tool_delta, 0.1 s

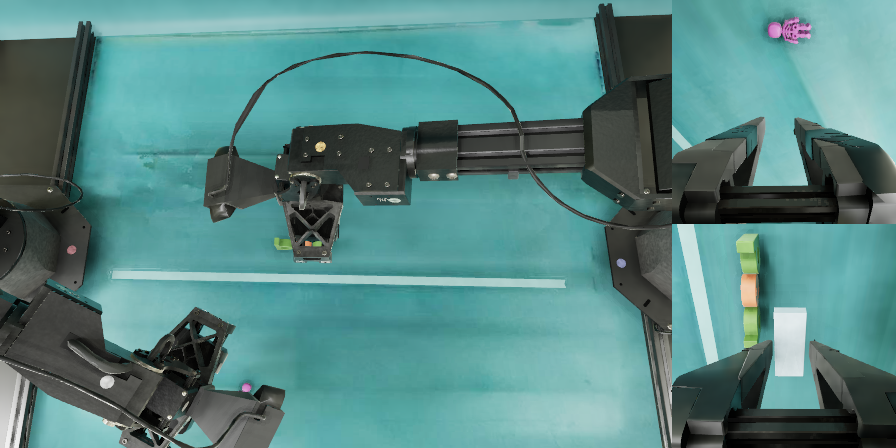R -28 630 185, 0 100 0, 2 0 100, 20. L -171 614 -23, -1 100 0, -44 0 -90, 17. Camera 692, -1 96 27, 100 1 0

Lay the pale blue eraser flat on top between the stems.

R501500498500501500494 L500500500500500500501
